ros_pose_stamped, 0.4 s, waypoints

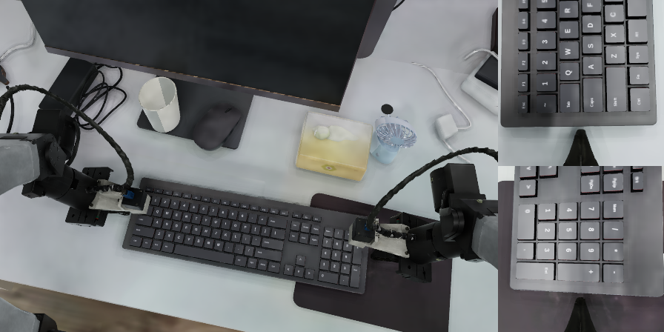R 266 -183 21, -8 46 -88, 100 3 -7, 0. L 259 280 14, 4 -47 -88, -100 -1 -4, 0. Camera 58 4 811, 39 8 -92, 20 -98 0
right_pose: {position: {x: 0.2665, y: -0.1833, z: 0.0211}, orientation: {x: -0.682, y: -0.690, z: -0.140, w: 0.195}}
right_gripper: {position: 0.0000}
left_pose: {position: {x: 0.2593, y: 0.2799, z: 0.0144}, orientation: {x: 0.684, y: -0.688, z: 0.186, w: 0.156}}
left_gripper: {position: 0.0000}

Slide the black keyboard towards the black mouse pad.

right_pose: {position: {x: 0.2716, y: -0.1721, z: 0.0236}, orientation: {x: -0.684, y: -0.684, z: -0.155, w: 0.198}}
left_pose: {position: {x: 0.2630, y: 0.2692, z: 0.0168}, orientation: {x: 0.687, y: -0.680, z: 0.200, w: 0.159}}
